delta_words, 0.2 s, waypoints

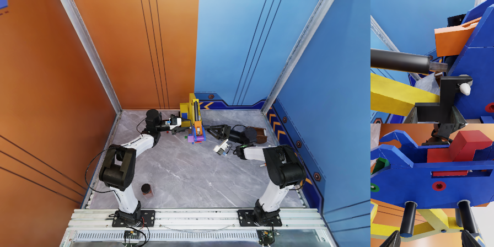R 130 622 490, -96 -16 23, 3 -89 -46, 64. L 17 597 506, 100 -1 8, 7 52 -85, 36. Camera 874, 0 76 65, 100 0 0

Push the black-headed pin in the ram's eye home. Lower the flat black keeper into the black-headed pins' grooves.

R left 4 up 5 near 6 tipaway 2 ccw 1 L right 6 down 15 near 20 tipnear 4 cw 5 tipleft 1 close 36
